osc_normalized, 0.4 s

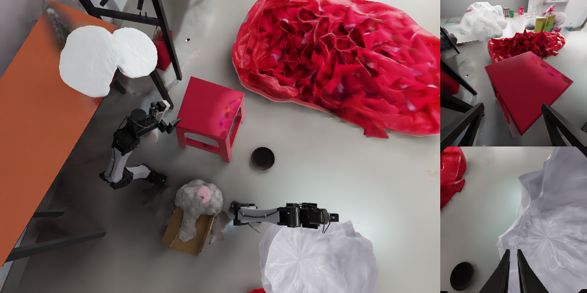R 86 -570 387, 20 -65 -73, -96 -29 0, 13. L 285 185 493, 80 -46 -39, -50 -87 0, 92. Camera -24 -149 1514, 22 8 -97, 34 -94 0

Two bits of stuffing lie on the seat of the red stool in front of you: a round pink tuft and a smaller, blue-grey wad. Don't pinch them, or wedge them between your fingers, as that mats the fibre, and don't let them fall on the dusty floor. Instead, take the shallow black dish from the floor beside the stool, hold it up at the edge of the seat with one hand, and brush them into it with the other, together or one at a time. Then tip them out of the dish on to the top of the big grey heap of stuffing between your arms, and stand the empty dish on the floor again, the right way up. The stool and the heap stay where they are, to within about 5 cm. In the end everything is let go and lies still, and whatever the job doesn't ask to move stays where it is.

[0.001, 0.000, 0.000, -0.004, -0.003, 0.001, -0.56, 0.000, 0.000, 0.000, 0.000, 0.000, 0.000, -0.99]
